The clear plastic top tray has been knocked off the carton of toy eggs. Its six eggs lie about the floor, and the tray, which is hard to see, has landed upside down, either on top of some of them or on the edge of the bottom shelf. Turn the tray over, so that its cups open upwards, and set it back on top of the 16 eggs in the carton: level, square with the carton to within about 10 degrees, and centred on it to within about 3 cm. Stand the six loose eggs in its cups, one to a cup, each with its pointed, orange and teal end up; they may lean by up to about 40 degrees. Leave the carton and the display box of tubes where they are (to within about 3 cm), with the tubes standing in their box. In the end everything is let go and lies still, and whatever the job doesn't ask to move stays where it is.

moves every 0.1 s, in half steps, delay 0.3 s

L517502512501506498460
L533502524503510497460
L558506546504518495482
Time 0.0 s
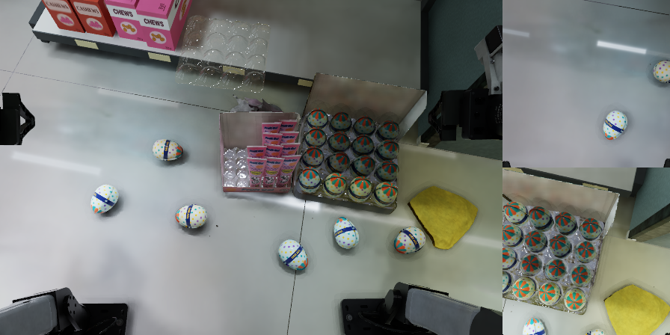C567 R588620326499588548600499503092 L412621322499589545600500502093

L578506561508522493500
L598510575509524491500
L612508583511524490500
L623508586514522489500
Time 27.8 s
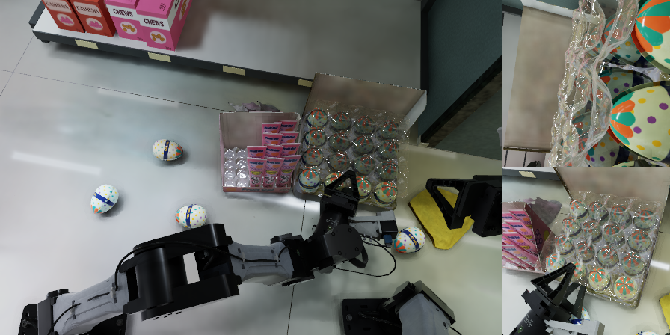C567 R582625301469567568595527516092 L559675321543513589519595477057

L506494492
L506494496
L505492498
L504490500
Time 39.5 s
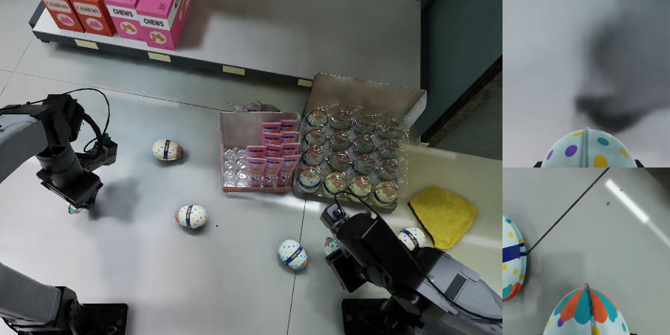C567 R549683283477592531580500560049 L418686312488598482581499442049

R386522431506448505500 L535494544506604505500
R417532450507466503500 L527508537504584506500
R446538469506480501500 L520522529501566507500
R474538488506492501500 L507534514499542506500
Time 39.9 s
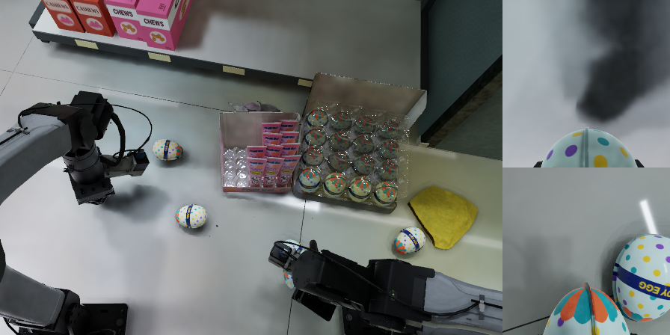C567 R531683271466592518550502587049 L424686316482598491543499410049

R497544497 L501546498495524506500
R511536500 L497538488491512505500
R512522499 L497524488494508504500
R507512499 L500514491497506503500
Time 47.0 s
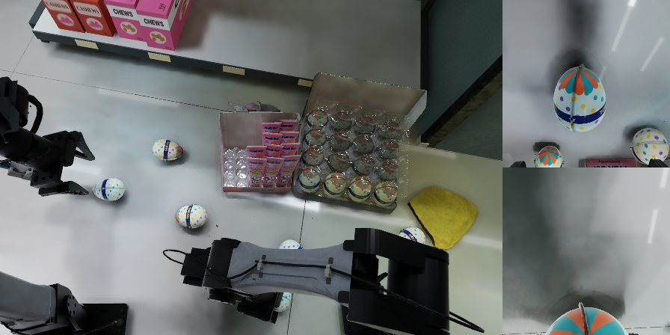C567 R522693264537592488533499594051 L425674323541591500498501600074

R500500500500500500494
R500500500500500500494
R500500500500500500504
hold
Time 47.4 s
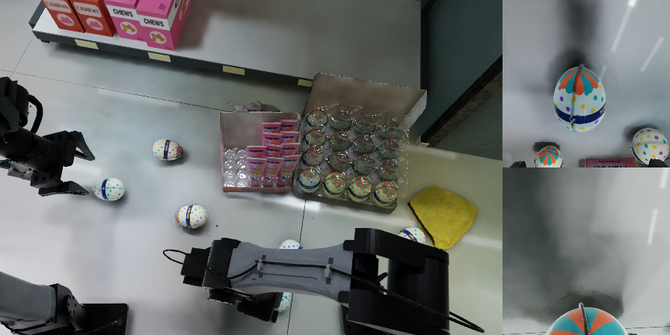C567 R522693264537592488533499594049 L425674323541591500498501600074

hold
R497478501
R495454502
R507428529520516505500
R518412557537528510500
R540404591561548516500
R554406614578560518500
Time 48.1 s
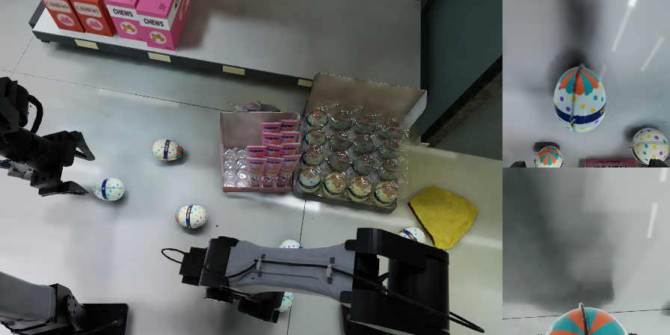C567 R523689264540591487533498594049 L425674323541591500498501600074

R569418623585568516500
R585430624586572513500
R591440624586576515500
R593442625587576515500
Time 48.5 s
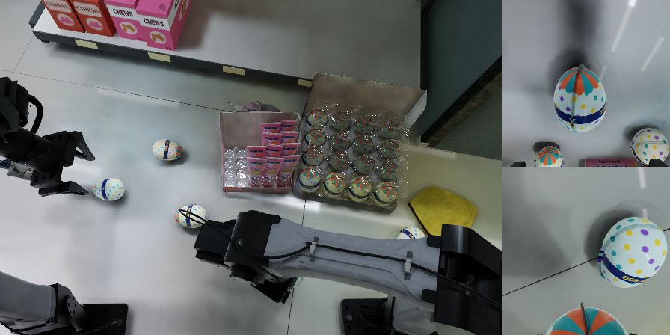C567 R526676274532595501552482584049 L425674323541591500498501600074

R593446630587576515500
R596448633588576514500
R601452636588576509500
R606454635587576506500
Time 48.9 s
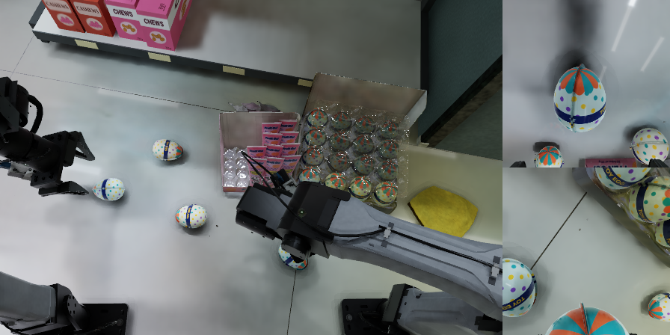C567 R540665295529591530583460538049 L425674323541591500498501600074

R609458633587576502500
R611460629584574498500
R610472620580572497500
R608488610575568494500
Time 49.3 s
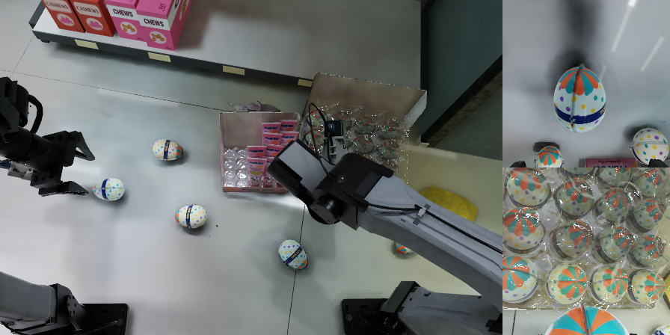C567 R552660318538576553592466482049 L425674323541591500498501600074

R592508579559556491500
R575522553544544489500
R550534520525528489500
R533540500511516490500
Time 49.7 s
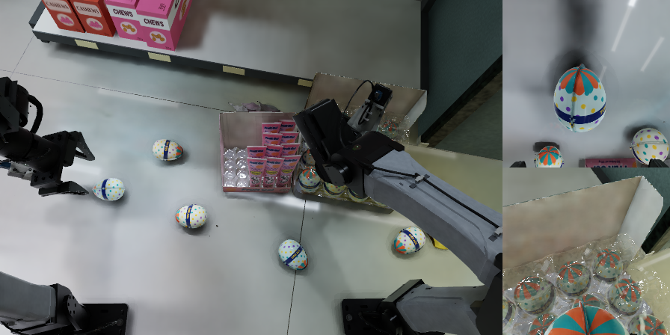C567 R566656342556552564578492438049 L425674323541591500498501600074

R520540489504510491500
R516540490503506493500
R516528490503506493500
R515514487501506492500
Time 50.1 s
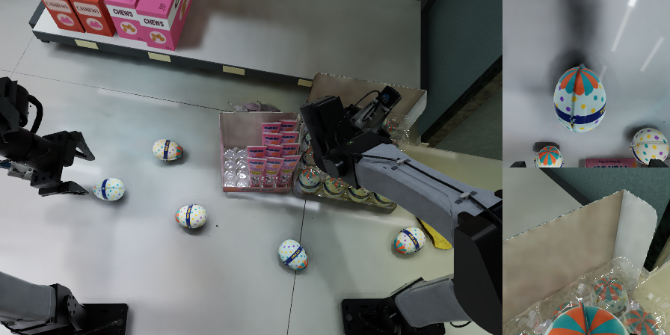C567 R572662348565542563569501428049 L425674323541591500498501600074

R514504489501506492500
R513502491501504494500
R513502491501504494500
R511502490501504494500
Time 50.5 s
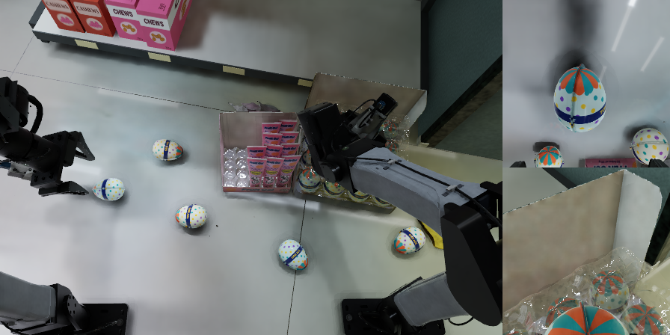C567 R572666348566541563569501427049 L425674323541591500498501600074

R510502492
R507500494
R503500497
hold
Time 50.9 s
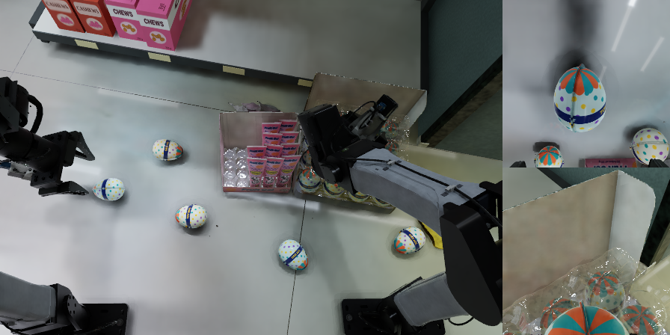C567 R573666348567540562568500427049 L425674323541591500498501600074

hold
hold
hold
R500500500499500502518
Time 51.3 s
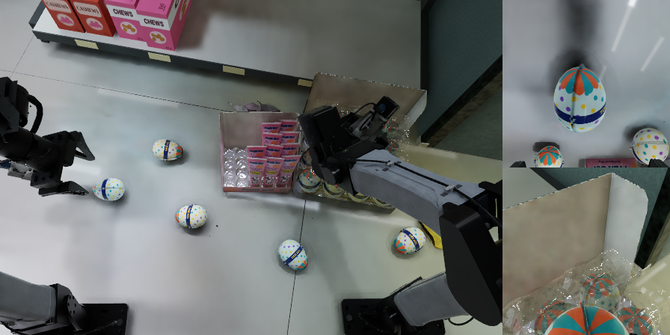C567 R574666347568539562567499426049 L425674323541591500498501600074

R500500500500500500518
R500500500500500500511
hold
hold
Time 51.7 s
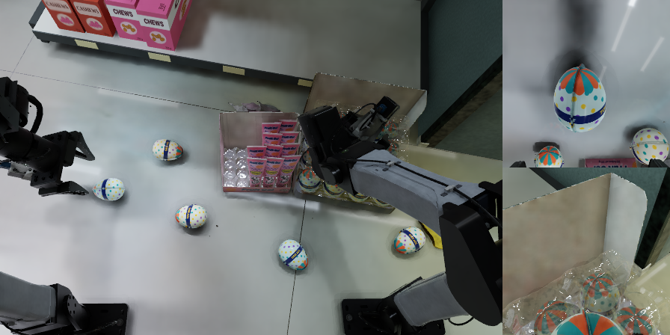C567 R574666347569539562567499426061 L425674323541591500498501600074

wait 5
R490488493
R482474487499498502500
R469444482
R453408483512498508500
R490388463496492523500
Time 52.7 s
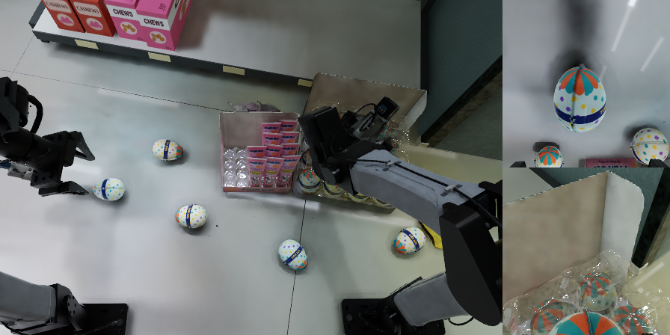C567 R574667345569540560567496426066 L425674323541591500498501600074

R534384443475486537500
R572404423458476549500
R580430420451464555500
R569460419454454547500
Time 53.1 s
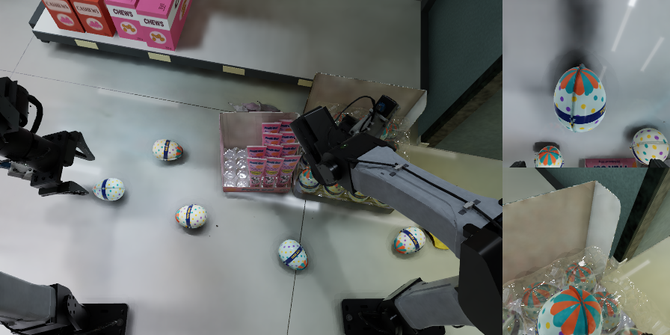C567 R572660340569543558568488428066 L425674323541591500498501600074

R551472426463446543500
R535472437475446535500
R528468442486450531500
R518466455496454524500
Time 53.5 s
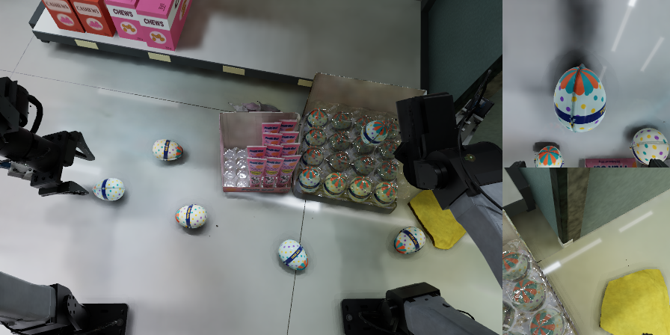C567 R592647323556569546571489430066 L425674323541591500498501600074

R512466464503458519500
R500466480506464511500
R496466489510468507500
R488468503511474505500
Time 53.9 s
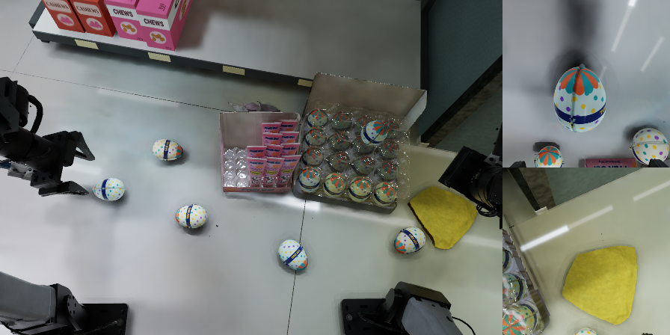C567 R605645308537584540580494440066 L425674323541591500498501600074

R483472508510478502500
R482472511510482502500
R485474509509488500500
R488474508509490500500
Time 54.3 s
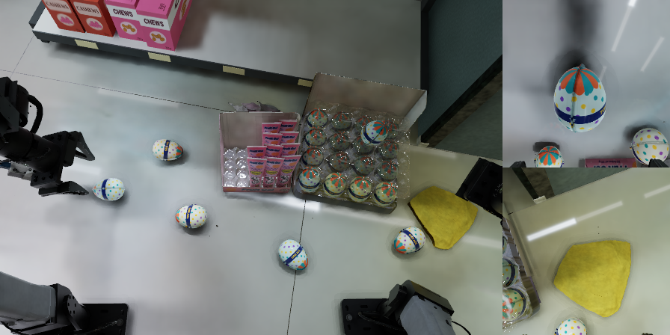C567 R608644304531586542584496446066 L425674323541591500498501600074

R488474508509492500500
R488478508508492501500
R491486505506494501500
R494494504
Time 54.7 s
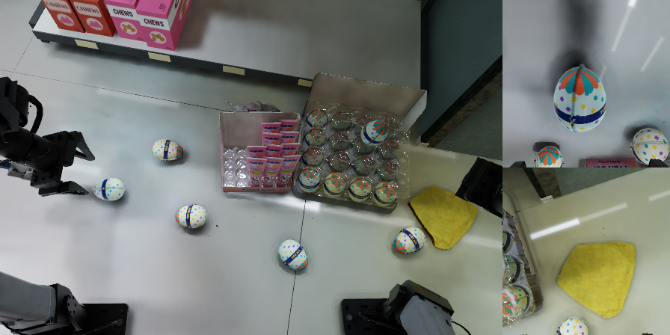C567 R607643305528585544586497450066 L425674323541591500498501600074

hold
hold
hold
hold
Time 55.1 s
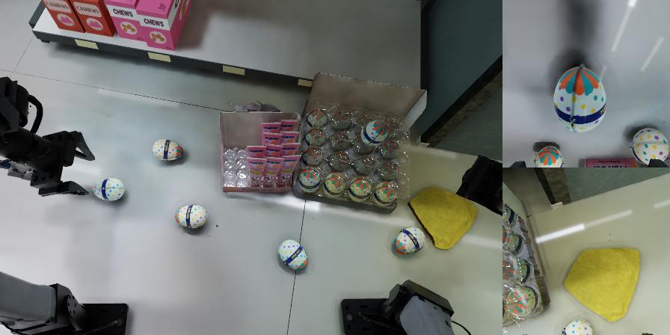C567 R606640305527584548588499452066 L425674323541591500498501600074

L503518497500502496500
L510536493501504494500
L518558490500504489500
L528572491498506486500
L532568492496504485500
L533560495494504489500
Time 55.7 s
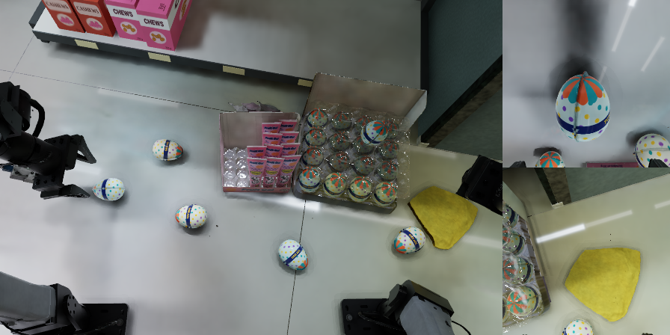C567 R606640306527584548588499452066 L425678322542591500499501600074

L532546497498502490500
L531540499497502492500
L524528495494500493500
L520518496493498492500
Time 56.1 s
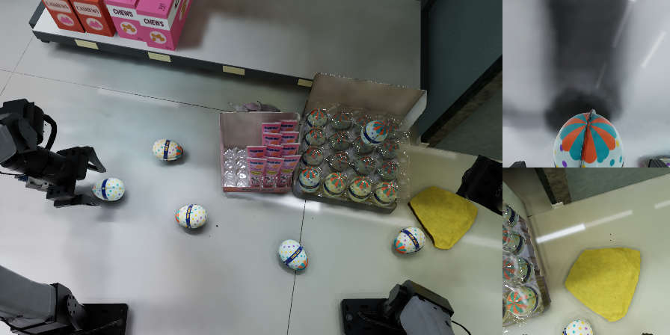C567 R606640306527584548588499452066 L427687321544590500500500600074

L516510498494498493500
L515510500496498494500
L515510500496498494500
L515510500496500494500
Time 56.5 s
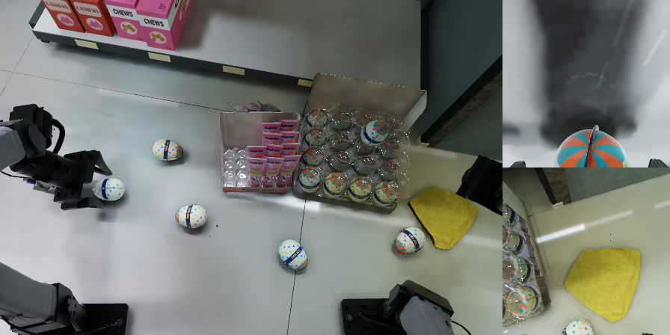C567 R606640306527584548588499452066 L429691321544590500501500600074

L513508499496500494500
L509504500
L504500502
hold
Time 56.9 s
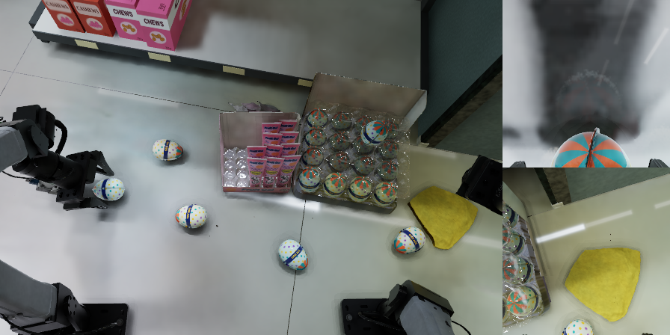C567 R606640306527584548588499452066 L430691321546589499501501600074

hold
hold
L500500500500500500494
L500500500500500500494
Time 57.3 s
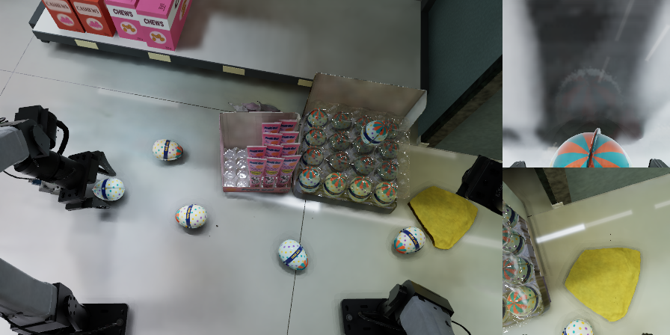C567 R606640306527584548588499452066 L431692321547588499501501600074

L500500500500500500488
L500500500500500500488
L500500500500500500488
L500500500500500500488
L500500500500500500488
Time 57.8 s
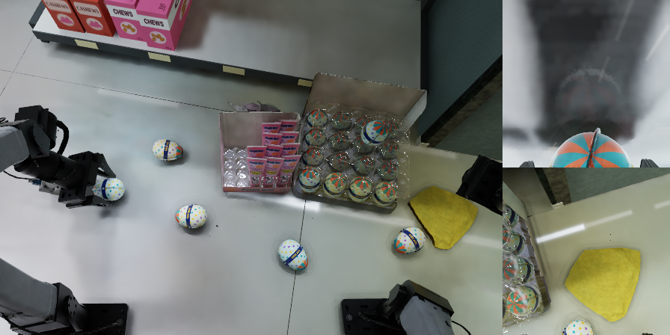C567 R606640306527584548588499452066 L431692321547588499501501600062

L500500500500500500488
L500500500500500500488
L500500500500500500494
L500500500500500500494
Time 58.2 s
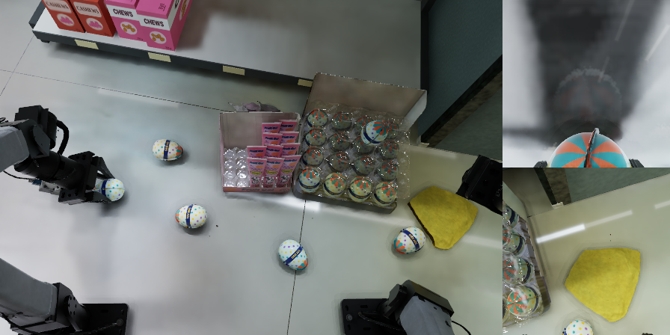C567 R606640306527584548588499452066 L431692321547588499501501600049

L500500500500500500494
L500500500500500500504
hold
hold
